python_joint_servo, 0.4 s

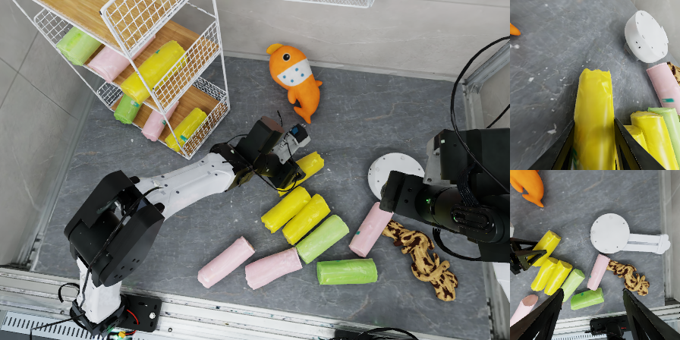R joints 10 82 85 -74 6 19, 303 -264 223, 33 -5 -94, -16 -99 -1, 79. L joints -36 127 83 -8 27 -5, 391 -73 37, 19 -70 -69, -70 -59 40, 45. Camera 150 -3 723, 31 5 -95, 15 -99 0
right.servo_j([0.180, 1.433, 1.486, -1.292, 0.111, 0.334])
right.gripper.move(0.079)
left.servo_j([-0.629, 2.210, 1.448, -0.134, 0.467, -0.079])
left.gripper.move(0.045)

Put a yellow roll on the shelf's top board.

left.servo_j([-0.586, 2.074, 1.501, -0.372, 0.497, -0.030])
left.gripper.move(0.039)
